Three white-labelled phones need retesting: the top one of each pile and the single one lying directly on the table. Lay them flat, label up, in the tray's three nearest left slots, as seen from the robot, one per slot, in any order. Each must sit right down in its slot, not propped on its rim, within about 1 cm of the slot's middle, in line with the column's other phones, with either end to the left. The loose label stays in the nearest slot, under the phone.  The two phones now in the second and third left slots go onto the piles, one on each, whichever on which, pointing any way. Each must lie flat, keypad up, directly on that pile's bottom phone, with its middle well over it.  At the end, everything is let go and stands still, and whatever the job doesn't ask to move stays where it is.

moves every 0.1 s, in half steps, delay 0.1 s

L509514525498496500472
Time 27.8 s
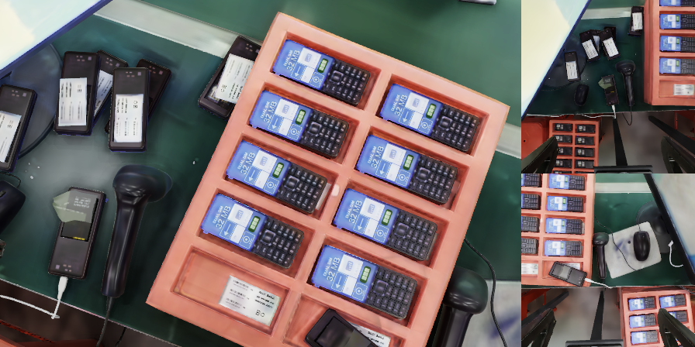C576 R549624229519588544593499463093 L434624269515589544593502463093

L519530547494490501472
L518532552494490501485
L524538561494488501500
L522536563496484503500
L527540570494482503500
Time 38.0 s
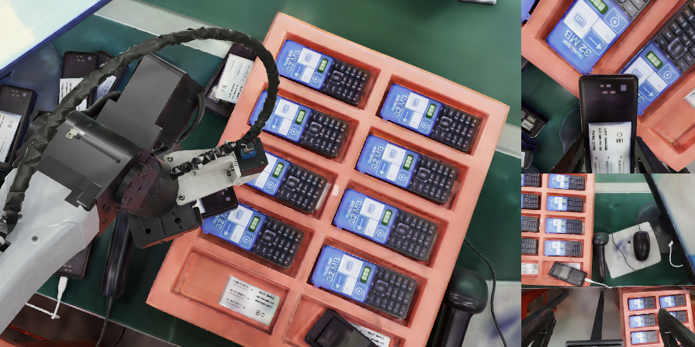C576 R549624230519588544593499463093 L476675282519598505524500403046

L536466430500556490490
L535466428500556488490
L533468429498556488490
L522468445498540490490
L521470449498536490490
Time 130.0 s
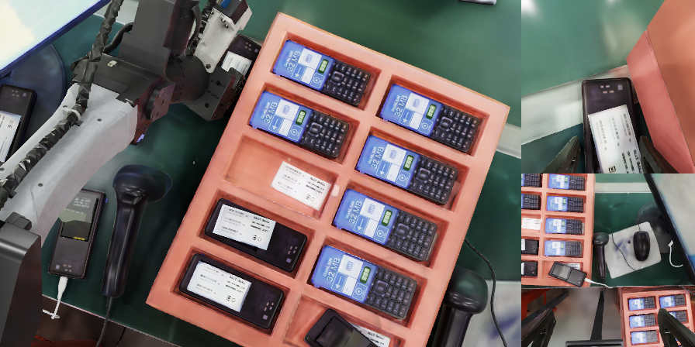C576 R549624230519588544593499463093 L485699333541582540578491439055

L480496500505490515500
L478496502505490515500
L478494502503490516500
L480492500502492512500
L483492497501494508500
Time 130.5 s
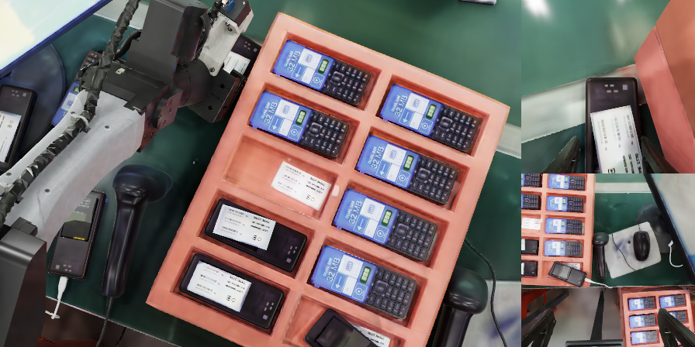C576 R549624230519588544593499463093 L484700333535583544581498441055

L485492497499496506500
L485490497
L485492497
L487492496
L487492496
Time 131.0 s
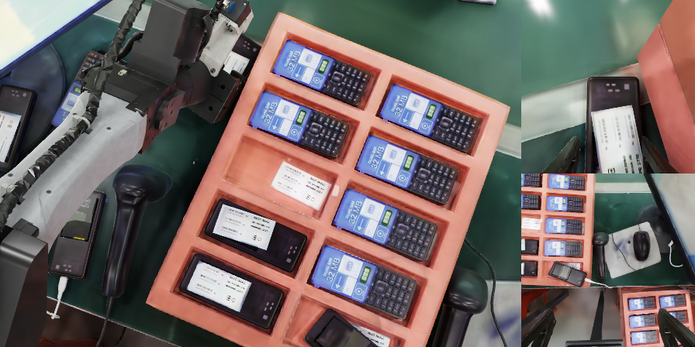C576 R549624230519588544593499463093 L483700333533583545581500441055

L489490498
L494490499
L500490502
L505490503
L507490505
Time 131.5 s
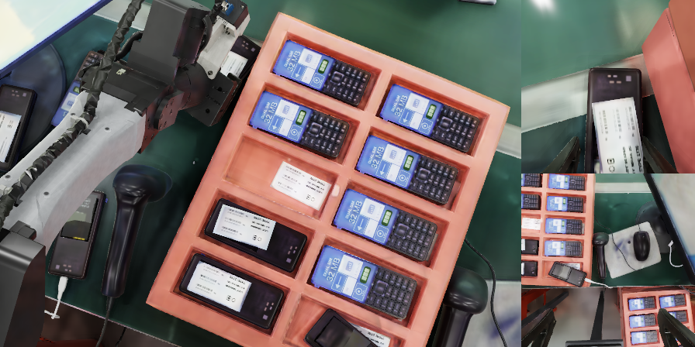C576 R549624230519588544593499463093 L482700332530585544581501442055

L505490505
L505490505
L505490505
L505490505
L505492505
L505492505
L505492505
L505492505
L505492505
L503492506
L503494506
L503494504
L503496504
hold
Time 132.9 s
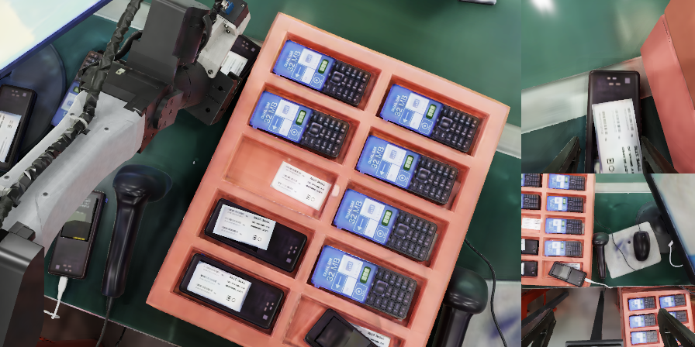C576 R549624230519588544593499463093 L482699332531584544581501442055

hold
hold
hold
L500500500500500500481
L500500500500500500481
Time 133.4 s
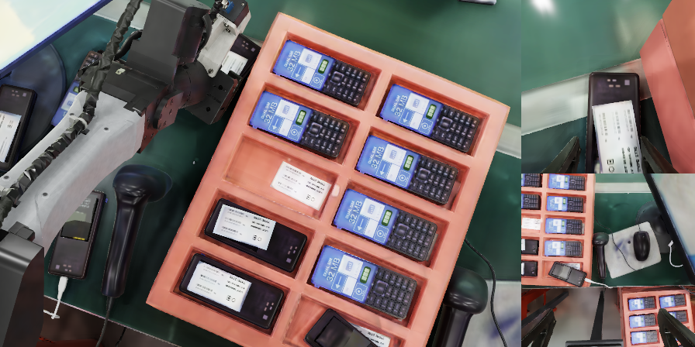C576 R549624230519588544593499463093 L483699333531584544581501442047

L500500500500500500489
L500500500500500500490
L498500500500498500490
hold
hold
hold
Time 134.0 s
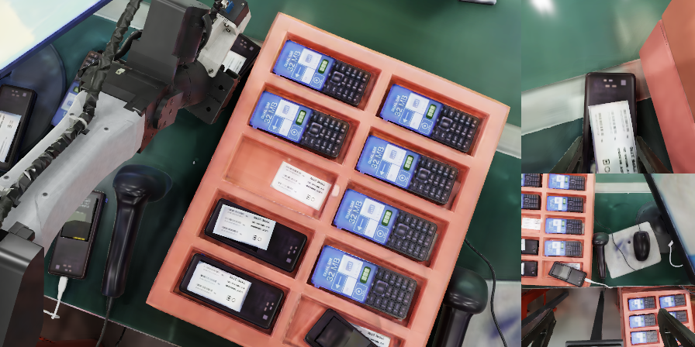C576 R549624230519588544593499463093 L483699333531584544581500442046

hold
L496488501
L496476501
L496442503
L498410500
L499372504
L498348502
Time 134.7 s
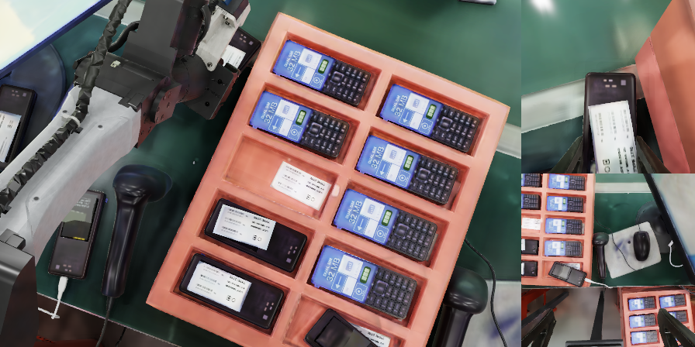C576 R549624230519588544593499463093 L483692333531584545582500442046

L500368490498514500490
L499402474494526503490
L505458448489542506490
L507496431487550508490
L516512424487558507490
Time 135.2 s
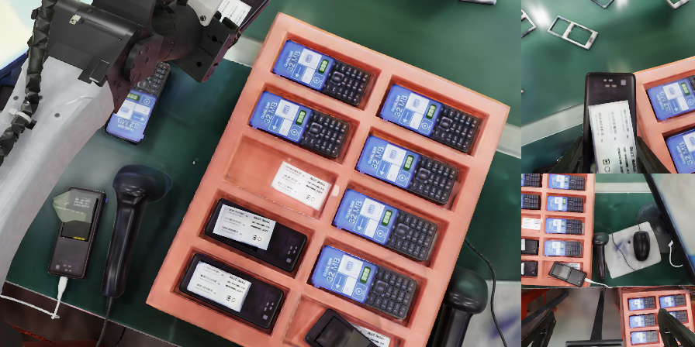C576 R549624230519588544593499463093 L484668333538581545575502434046

L524510422491560504490
L528508423494562503490
L530510421494564501490
L528510421494564501490
L530510419494564501490
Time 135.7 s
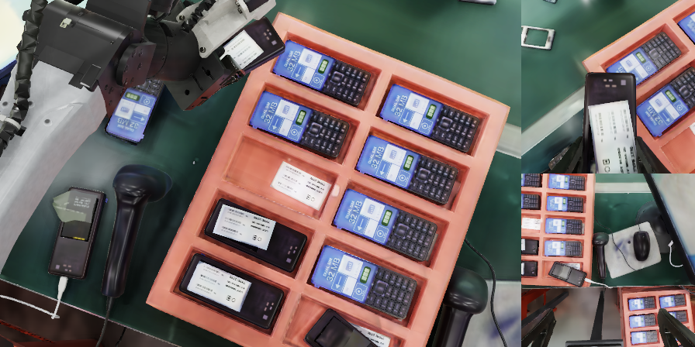C576 R549624230519588544593499463093 L487668323547583529551501414046

L531508417494566499490
L537506414496566499490
L539502413495566497490
L539500415495566497490
L537496416495566497490
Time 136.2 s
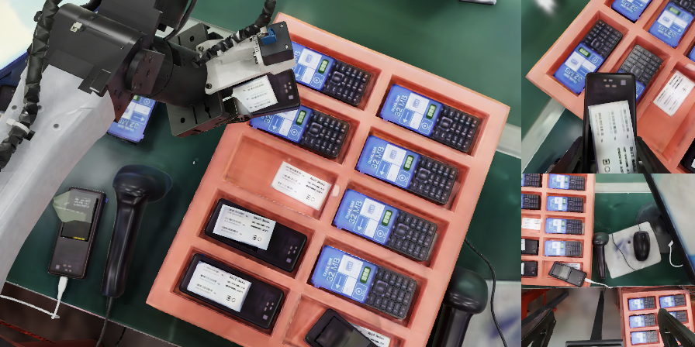C576 R549624230519588544593499463093 L491669312553584511519501402046

L535500418493566497490
L526514434489550498490
L521534437486546501490
L517550440482542503490
L518552442480540504490
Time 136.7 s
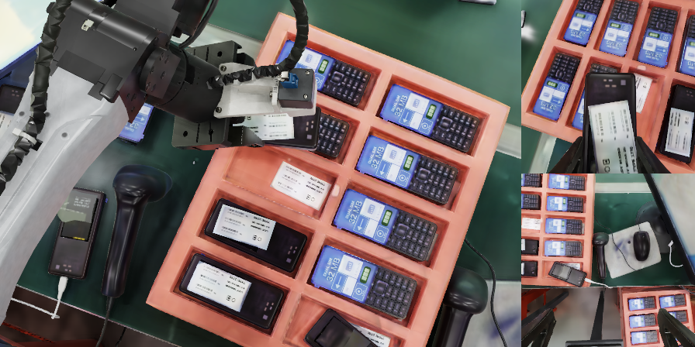C576 R549624230519588544593499463093 L496663303556583499489506401046

L517546448482532501490
L514544455482530501490
L511544461484526501490
L511548463482526501490
L511552463482526501490
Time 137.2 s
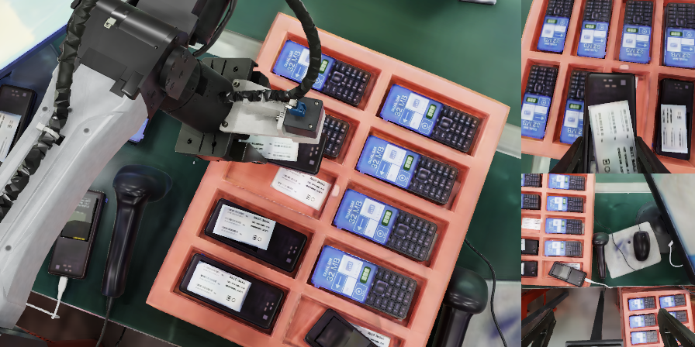C576 R549624230519588544593499463093 L497666299554584490473506404046

L511552463482526499490
L509548464482524499490
L508542466482520499490
L509534470482514499490
L509532470482510499490
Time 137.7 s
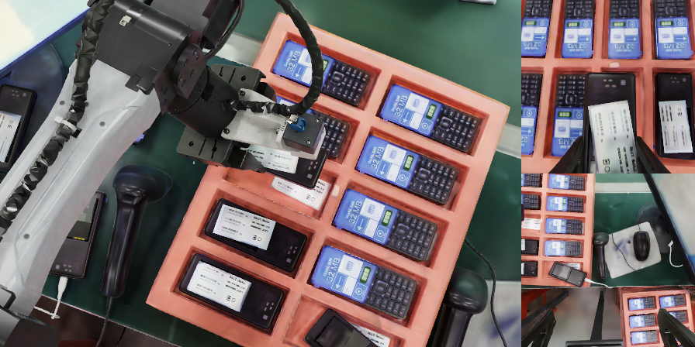C576 R549624230519588544593499463093 L498669298552584486464506407046

L509530470482508499490
L509532472480508502490
L507530474482506501490
L503522481486504503490
L500506488494502501490
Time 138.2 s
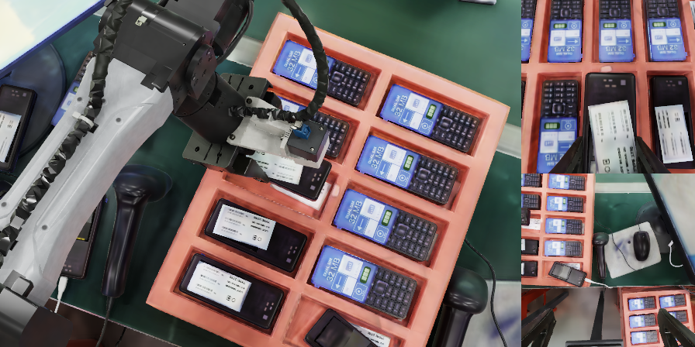C576 R549624230519588544593499463093 L499673295551583477460500408046

L497496494
hold
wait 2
L502506500
L506514499
L508518500
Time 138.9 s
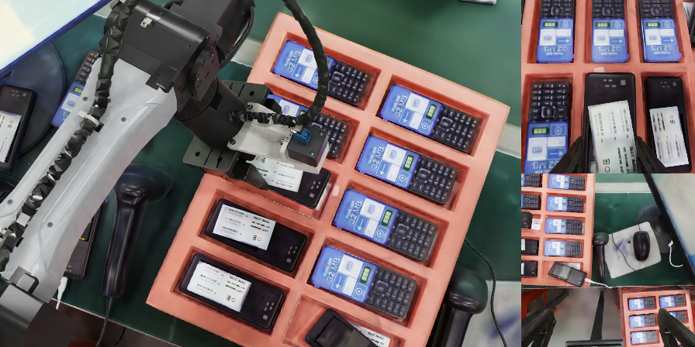C576 R549624230519588544593499463093 L499675293550583475460497409046

L509514504
L508512509506498497490
L506508509506498497490
L506506511506498497490
L506504511507498497490
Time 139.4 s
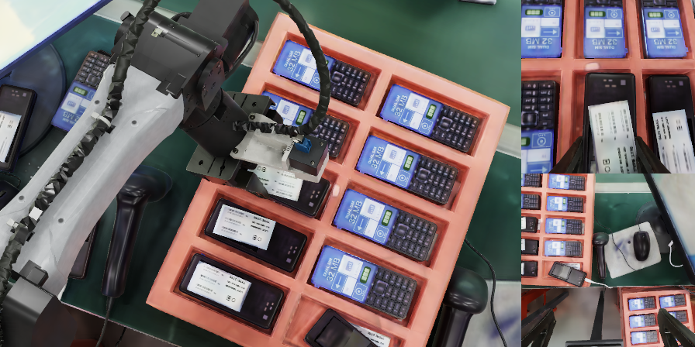C576 R549624230519588544593499463093 L499679292550582474459496409046

L504504509506498499490
L503500507506498499490
L503496507506498499490
L503496507506498499490
L503496507506498499490
